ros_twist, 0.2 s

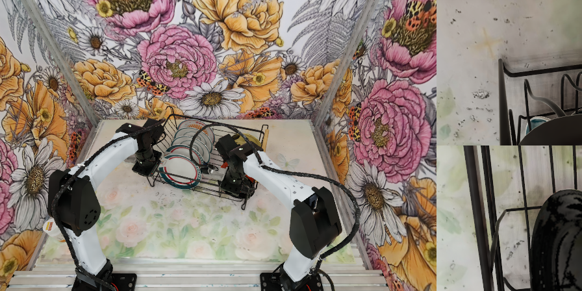R 285 -106 132, 11 16 -98, 94 -34 5, 15. L 358 188 124, 10 6 -99, 93 -36 7, 15. Camera -128 -66 882, 63 0 -77, 0 -100 0

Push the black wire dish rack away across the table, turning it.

right_twist: {linear: {x: 0.081, y: -0.027, z: 0.002}, angular: {x: -0.06, y: -0.03, z: 0.36}}
right_gripper: {position: 0.014}
left_twist: {linear: {x: -0.042, y: -0.008, z: -0.001}, angular: {x: -0.03, y: 0.05, z: 0.35}}
left_gripper: {position: 0.014}
